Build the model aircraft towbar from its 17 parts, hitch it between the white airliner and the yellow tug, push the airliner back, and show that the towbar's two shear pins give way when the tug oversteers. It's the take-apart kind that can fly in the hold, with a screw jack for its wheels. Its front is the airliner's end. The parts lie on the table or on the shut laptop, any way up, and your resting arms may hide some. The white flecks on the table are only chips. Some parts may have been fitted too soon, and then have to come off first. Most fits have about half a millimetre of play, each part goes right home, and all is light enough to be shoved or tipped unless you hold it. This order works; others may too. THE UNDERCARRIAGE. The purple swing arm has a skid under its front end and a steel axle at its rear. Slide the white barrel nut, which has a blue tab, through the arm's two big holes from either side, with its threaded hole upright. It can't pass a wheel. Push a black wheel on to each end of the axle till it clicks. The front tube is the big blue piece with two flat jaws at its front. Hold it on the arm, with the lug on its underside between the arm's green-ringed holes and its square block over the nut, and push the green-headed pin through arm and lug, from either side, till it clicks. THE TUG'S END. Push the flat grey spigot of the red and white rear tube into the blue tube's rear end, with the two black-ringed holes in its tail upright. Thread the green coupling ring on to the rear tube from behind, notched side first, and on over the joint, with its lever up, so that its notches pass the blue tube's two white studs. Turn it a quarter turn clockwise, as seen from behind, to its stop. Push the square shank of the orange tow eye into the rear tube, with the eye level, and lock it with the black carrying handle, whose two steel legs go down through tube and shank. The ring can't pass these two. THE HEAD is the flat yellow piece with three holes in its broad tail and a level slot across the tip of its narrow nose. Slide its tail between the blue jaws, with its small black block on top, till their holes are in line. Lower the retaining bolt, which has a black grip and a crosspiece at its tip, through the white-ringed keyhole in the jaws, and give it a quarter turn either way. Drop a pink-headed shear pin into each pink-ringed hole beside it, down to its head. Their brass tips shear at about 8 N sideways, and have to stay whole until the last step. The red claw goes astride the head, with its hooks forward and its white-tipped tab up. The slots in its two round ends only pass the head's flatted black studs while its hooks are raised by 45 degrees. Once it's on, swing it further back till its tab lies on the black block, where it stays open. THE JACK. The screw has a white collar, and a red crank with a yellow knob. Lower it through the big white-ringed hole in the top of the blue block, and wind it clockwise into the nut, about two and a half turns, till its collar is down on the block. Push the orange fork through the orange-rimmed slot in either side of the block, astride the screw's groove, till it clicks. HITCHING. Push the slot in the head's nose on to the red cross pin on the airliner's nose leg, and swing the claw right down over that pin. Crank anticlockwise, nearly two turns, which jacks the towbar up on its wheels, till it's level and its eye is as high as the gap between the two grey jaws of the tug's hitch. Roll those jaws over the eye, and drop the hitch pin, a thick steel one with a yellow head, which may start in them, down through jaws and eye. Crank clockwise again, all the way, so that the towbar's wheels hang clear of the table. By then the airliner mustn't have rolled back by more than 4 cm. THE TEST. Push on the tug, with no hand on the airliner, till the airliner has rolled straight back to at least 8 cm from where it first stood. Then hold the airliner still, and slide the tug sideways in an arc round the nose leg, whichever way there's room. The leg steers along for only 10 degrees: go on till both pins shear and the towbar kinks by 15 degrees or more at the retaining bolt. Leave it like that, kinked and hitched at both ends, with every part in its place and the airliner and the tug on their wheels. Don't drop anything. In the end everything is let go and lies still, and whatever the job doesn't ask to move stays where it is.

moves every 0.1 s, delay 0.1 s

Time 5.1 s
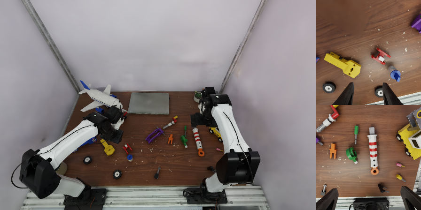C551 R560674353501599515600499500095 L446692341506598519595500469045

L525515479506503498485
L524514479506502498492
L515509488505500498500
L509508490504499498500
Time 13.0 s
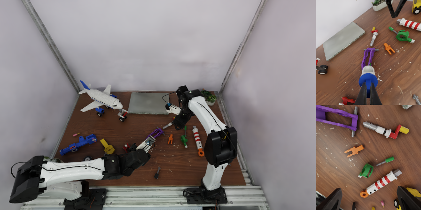C551 R534686364492599507557499582083 L488682331539546579576532444007

R470512502500473502500 L501467482520496488495
R470512501499473502500 L498475488514495491495
R470512501499474502500 L495482496509495494495
R470513499499474502493 L493489502506495496495
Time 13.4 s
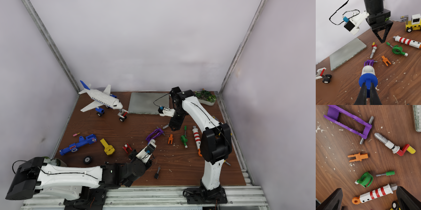C551 R525690366490599504532499595082 L492674325544528585579534449006

R470513497499474502493 L493493502504495497495
R470514497499474503492 L494496501503496497495
R470514496499474503495 L494497501502497498495
R471515496498474503494 L495498501502498498495
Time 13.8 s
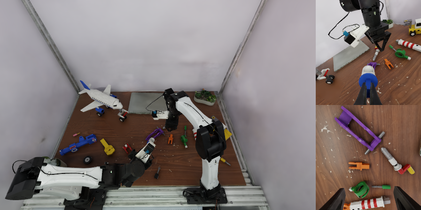C551 R518694366488599502509499600072 L490672326541526587581534452006

R470515495498474503500 L497498500
R470515494498474503494
R470515492498474503500
R470515491498474503494 L501501499
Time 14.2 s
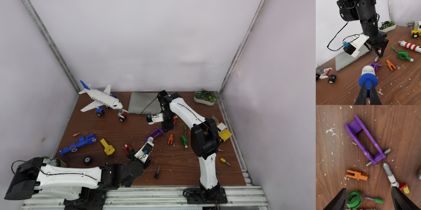C551 R510699366487599499485499599065 L489671326540524588582533454007

R470516490499474503500 L501502499
R471517489498474503500 L501502499
R471517489498474503500 L501502499
R479513491498481502500
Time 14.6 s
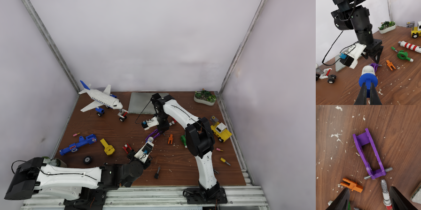C551 R502703364486599496462498592061 L489672326541523588582533454007

R481512490498482502500
R482510490498484502500
R481511490497484502500
R485510490497487502500
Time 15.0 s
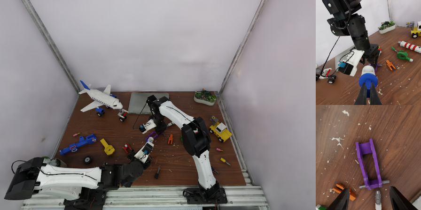C551 R498705364485599495450497587061 L490672326541523588582533453007

R488510490496489502500
R490508489496491501500
R489510489496491501500
R488510488496491501500
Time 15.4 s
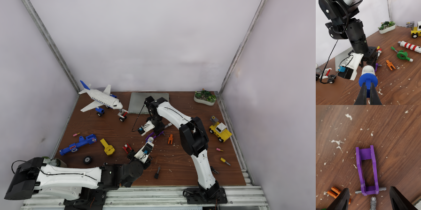C551 R495707363485599493442497581061 L490672326541523588582533453006

R487510488496491501500
R488509489496491501500
R491508490496493501500
R493506491496495501500
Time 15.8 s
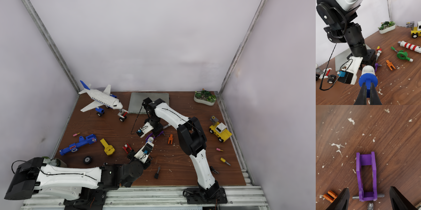C551 R493709362485599492437497578061 L490672326541523588582533453007

R495505491496497500500
R496505491496497500500
R496505491496498500500
R496505491496498500500
R497504492496498500500
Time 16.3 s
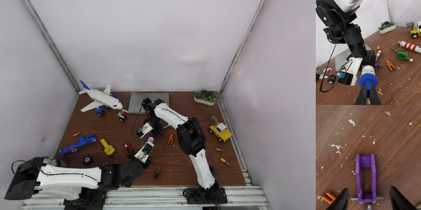C551 R492709361485598492436497577061 L490672326541523588582533453007

R499502494497499500500
R500500496
R501499497
R501499498
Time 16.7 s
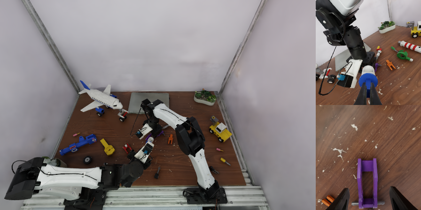C551 R492710360485598489435498576061 L490672326541524588582533453007

hold
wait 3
R498508501502500500500
R495515502503500500500
R495517503503501500500
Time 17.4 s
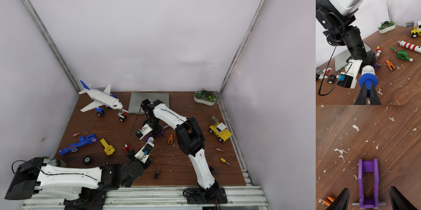C551 R491711359484598489434498575061 L490672326541524588582533453007

R496518502503501499500
R498518503502502499500
R500519502501502498500
R501519502501502497500
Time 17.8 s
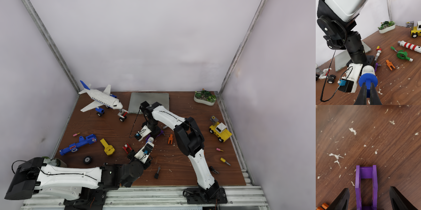C551 R489714359484598490434497575061 L490672326541524588582533453007

R502516502501502497500
R503515500501501497500
R504515499500501497500
R505517498500501497500
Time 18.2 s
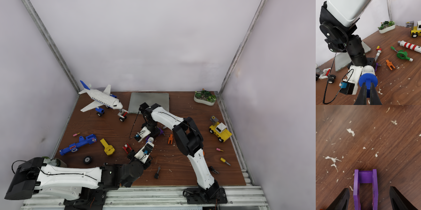C551 R489717358484598489434498575061 L490672326541524588582533453007

R505515499500501497500
R504513500500501497500
R503510502501502497500
R503509502501502498500
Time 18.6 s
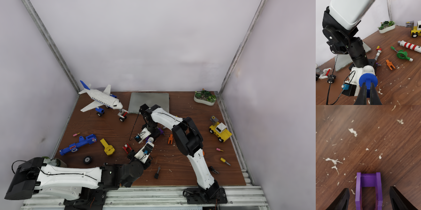C551 R489718358485598488434499575061 L490672326541524588582533453006

R503508502
R504508502
R504506502
R503504502501501498461
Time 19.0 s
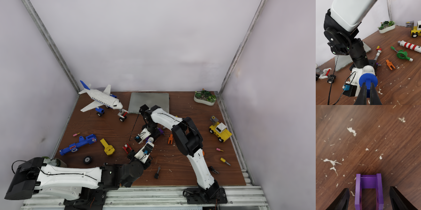C551 R490720358486598489434499576061 L490672326541524588582533453007

R502503501501500499461
R501502500500500499479
R501501500500500500487
R501501500500500500487
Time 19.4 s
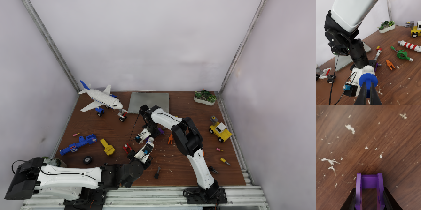C551 R490720358486599490435499576036 L490672326541524588582533453007

R501501500500500500487
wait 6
R502487496498501499490
R504472493496503498490
R502464494494510501490
R498458499493517504490
R496462499492522507490
R494465498491525508490
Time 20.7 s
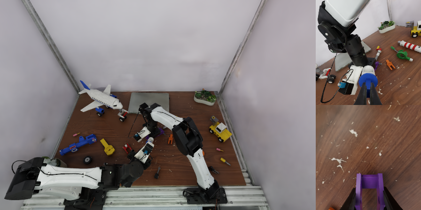C551 R490715357487598486442503581036 L490672326541524588582533453007

R494467498490526509490
R492464498490526509490
R490461499490526510490
R490459499490525510490
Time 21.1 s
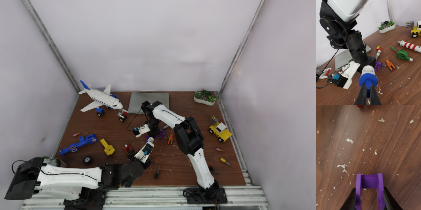C551 R490713357481596481463511592036 L490672326541524588582533453006

R490458499490525510490 L502496500500500498495
R491457498489525510490 L504493500500501496495
R491456498490524510490 L508505508500501495495
R491455498490523510490 L512517515501502494495
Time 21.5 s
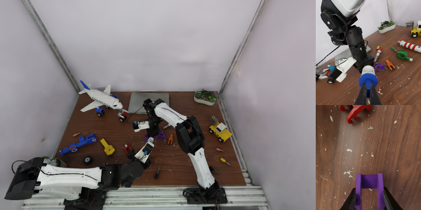C551 R489709356473593476486521597036 L490672326541524588582533453006

R491457499493518510490 L512520516501502495495
R491457500494517509490 L507521519501500498495
R492458500494515509490 L505511517501500498495
R492459500495513509490 L503509517501499498495
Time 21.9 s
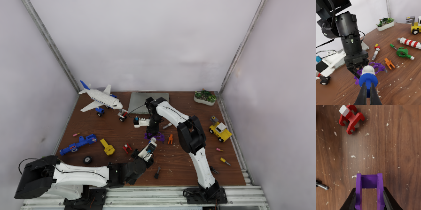C551 R488706356466590473503530595036 L493680330542524588581533452007

R493460500496512509490 L501510515500499500495
R494463500498509508490 L500508511
R494460500496511509490 L499504507
R493459500495512509490 L499500504
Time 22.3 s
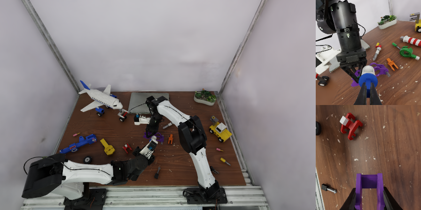C551 R487704356462588471514536592036 L493683334540525588581534453007

R493457501494513509490 L499500503
R494459501497510509490 L498501503
R494460501497510509490 L498501503
R495461500497510508490 L498501503
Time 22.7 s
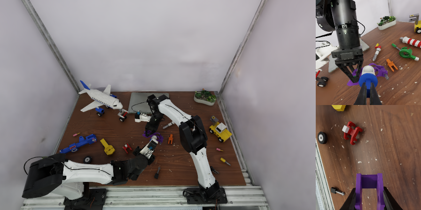C551 R486701356458586470522541588036 L494683334541525588581533453007

R495459501496511508490 L498501503
R496460501498509508490 L499500502
R495462501500506509490
R496465500501504508490
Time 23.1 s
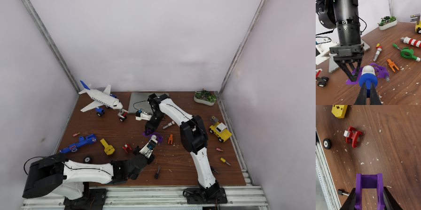C551 R486699356455584470531546583036 L493683335541524588582533453007

R495467500502502508490
R496468500502501508490
R496468500503501508490
R497471500503501507490
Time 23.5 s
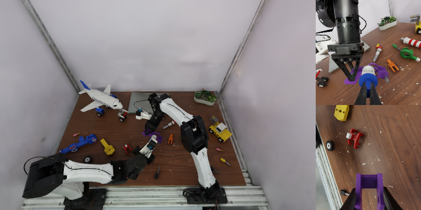C551 R486696356453583470531547583036 L493683335541524588582533453007

R497480500502500505490
R498492500
R499502500
R501507500
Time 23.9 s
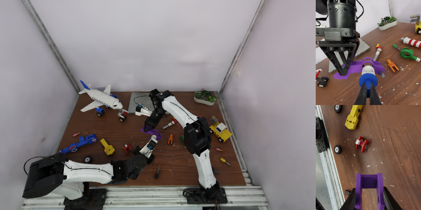C551 R485689356448581473529546584036 L493683335541524588582533453007

R501507501
R501507501
R500507501
R500507501
R500506501
R500506500
R500505500
R500503500
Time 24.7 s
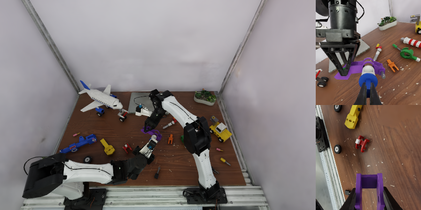C551 R485689356448581472529547583036 L493683335541524588582533453007

R500502500
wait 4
L500502502500501502495
L501503503499502503495
L501504505499502503495
L503505505
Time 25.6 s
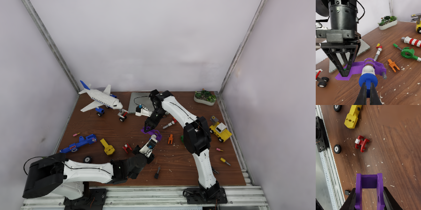C551 R485690357448581472529547583036 L493684336541525588581534453007

L504503503
L504501501
L504497499
L503496499
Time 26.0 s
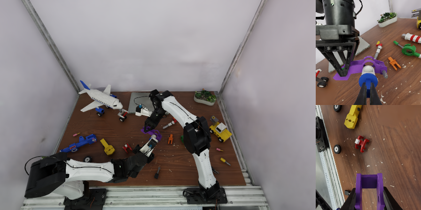C551 R485690357448581472528547584036 L493686337541527587580535452007

L503496500
L503496500
L503496500
L503496500
L503496500
L502496500
L502496500
L502497500
L502497500
L501498500
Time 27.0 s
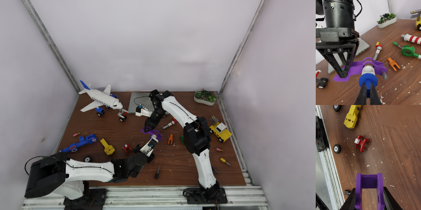C551 R485690357449581472529547584036 L493685337541526587580535451007

hold
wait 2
L501502500
L501502502501500500495
L502503503
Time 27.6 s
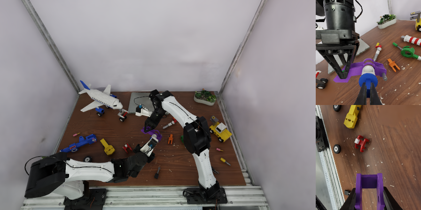C551 R485690357449581472529547584036 L494684337541526587580535451007

L502504504
L501503505
L500503505
L501503507
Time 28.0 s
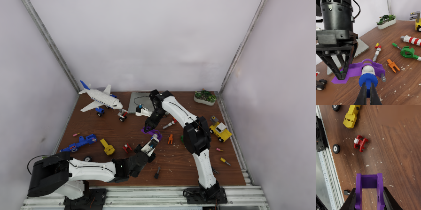C551 R485690357449582473529546584036 L495685338542525587580535451007

L501504509
R500499498 L501504508
R499499497 L501505509
R498498495 L501505509
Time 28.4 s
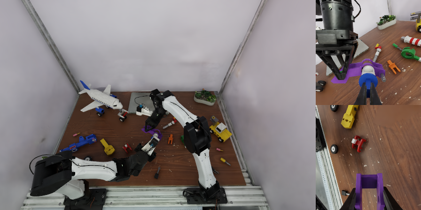C551 R486691358449582474529545585036 L495686339542525587580535451007

R498498494 L500505509
R498497493 L500505510
R497496492497501501490 L500505512
R497496492496501501490 L500505511
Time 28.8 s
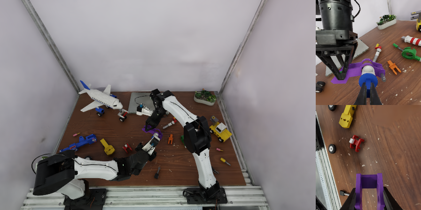C551 R486691359449583476529543585036 L496687340542525587580535451007

R497495490496501501490 L500500500500500500495
R496493488495500501490 L500500500
R496494488495500501490
R495493489495500501490
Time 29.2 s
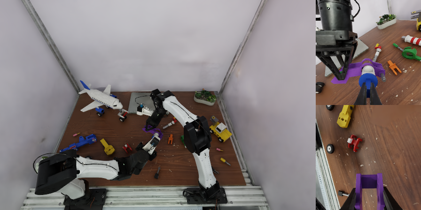C551 R487692360450583476530542586036 L496687340542525587580535451007

R495493489496500501490
R495493489496500501490 L497499497499499501495
R495493490496500501490 L494498492
R495493490496500502490 L494499493
R495493493497500502490 L491497493
R495493497499500503490 L490497494
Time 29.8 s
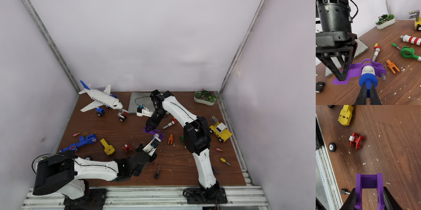C551 R487692358451583474530545584036 L496687338543525587579536451007

R495494498499500503490 L489497493498497500495
R496495500 L489495492499497499495
R499496503 L489494491499497499495
R501497506503500501490 L490496494
